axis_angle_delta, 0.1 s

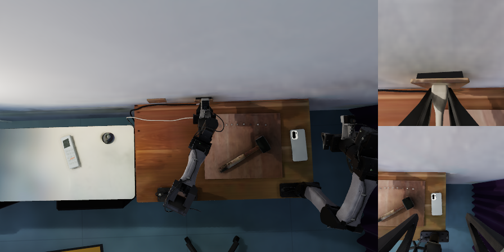R 272 -354 309, 45 -1 -89, 0 -100 1, 92. L 434 164 134, 86 -3 -51, -3 -100 0, 28. Camera 271 238 1450, 5 0 -100, -4 -100 0

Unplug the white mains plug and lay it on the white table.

left position: -2.2 0.1 0.0; gripper: 0.0
